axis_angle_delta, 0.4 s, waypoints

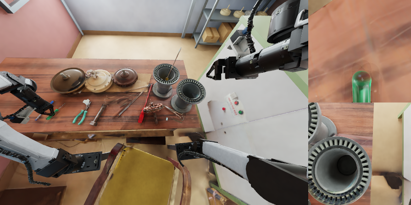R 279 -353 316, 46 1 -89, 0 -100 -2, 93. L 277 526 22, -31 3 -95, 51 85 -14, 12. Camera 53 -57 588, 41 -8 -91, -9 -99 5

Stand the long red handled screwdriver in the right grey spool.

right position: 0.0 0.0 0.0; gripper: 2.5
left gripper: 3.0
